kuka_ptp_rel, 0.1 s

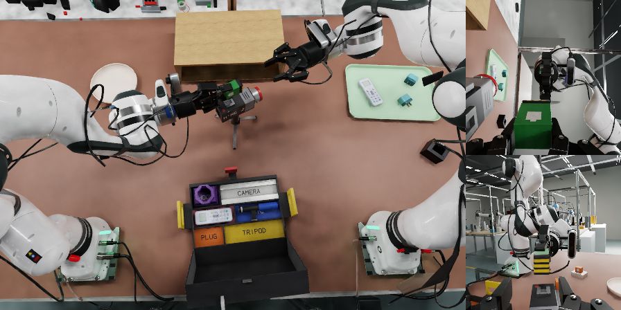R joints 8 30 7 -106 80 85 -135, 474 -111 312, -43 90 0, 90 43 -1, 56. L joints -39 5 -2 -142 -142 118 68, 411 25 299, 31 -95 -1, 3 0 100, 39. Camera -57 17 1048, 33 0 -94, -2 -100 0

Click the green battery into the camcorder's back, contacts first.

R: PTP_REL {A1 -0.20, A2 1.06, A3 -0.29, A4 0.42, A5 -0.49, A6 0.04, A7 -0.62}
R: GRIP(55.8)
L: PTP_REL {A1 0.43, A2 -0.71, A3 0.53, A4 -1.74, A5 0.79, A6 -1.03, A7 0.27}
L: GRIP(0.4)
